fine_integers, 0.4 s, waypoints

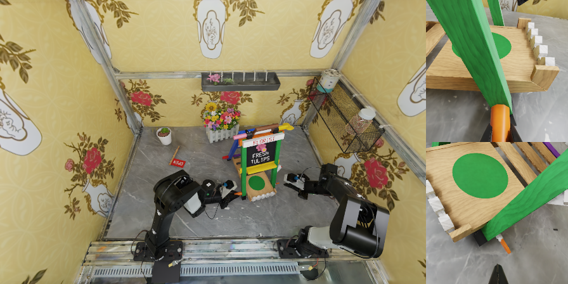R 254 -287 97, 42 63 -65, 91 -34 26, 0. L 233 -44 44, 22 -92 -31, -96 -26 7, 16. Camera -140 64 889, 65 0 -76, -1 -100 -1
25385,-28744,9675,-20759,-16300,-11542,0,23342,-4437,4384,16678,-12191,11467,1606

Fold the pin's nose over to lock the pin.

27511,-28493,8115,-21001,-11765,-11811,0,23354,-4407,4390,16568,-12228,11430,1438
